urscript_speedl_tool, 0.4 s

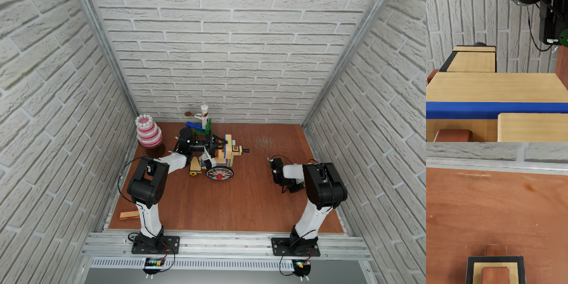R 491 865 398, 86 50 7, 8 0 -100, 31. L 64 654 486, 100 -2 -2, 2 100 0, 63. Camera 889, 1 79 62, 100 -1 0

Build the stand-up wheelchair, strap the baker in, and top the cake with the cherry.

speedl(in_tool([0.026, -0.004, -0.015, 0.01, 0.01, 0.01]), a=5) # right
rq_move(255) # right
speedl(in_tool([0.000, 0.000, 0.000, 0.00, 0.00, 0.00]), a=5) # left
rq_move(194) # left
